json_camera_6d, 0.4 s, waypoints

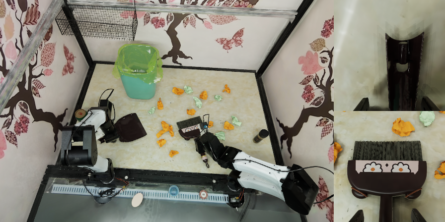R 172 139 983, -26 -27 93, 95 -27 18, 55. L -296 138 1023, -2 53 85, -45 -76 46, 60. Camera 983, 2 -51 -86
{"right": {"position": [0.172, 0.139, 0.983], "rotation": [-0.198, -0.925, -0.323, 0.946, -0.267, 0.184], "gripper": 0.055}, "left": {"position": [-0.296, 0.138, 1.023], "rotation": [-0.894, 0.372, -0.251, -0.448, -0.764, 0.464], "gripper": 0.060}}

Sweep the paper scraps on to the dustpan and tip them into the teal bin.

{"right": {"position": [0.172, 0.139, 0.983], "rotation": [-0.198, -0.925, -0.323, 0.946, -0.267, 0.186], "gripper": 0.055}, "left": {"position": [-0.292, 0.104, 0.976], "rotation": [-0.984, 0.173, -0.038, -0.170, -0.859, 0.483], "gripper": 0.060}}
